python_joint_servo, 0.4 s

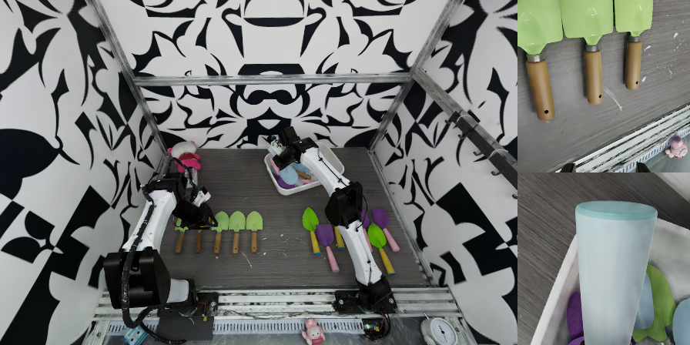R joints 27 144 144 -58 0 -15, 548 -38 129, 48 23 -85, 61 -78 13, 19. L joints 4 80 67 -80 32 7, 221 231 163, -2 -53 -85, -2 -85 53, 37. Camera -120 64 884, 63 -1 -78, -1 -100 0
right.servo_j([0.463, 2.512, 2.521, -1.015, 0.008, -0.255])
right.gripper.move(0.019)
left.servo_j([0.062, 1.397, 1.167, -1.391, 0.559, 0.115])
left.gripper.move(0.037)

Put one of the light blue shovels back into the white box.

right.servo_j([0.466, 2.451, 2.513, -1.005, 0.009, -0.253])
right.gripper.move(0.000)
left.servo_j([-0.038, 1.404, 1.171, -1.305, 0.664, -0.033])
left.gripper.move(0.038)
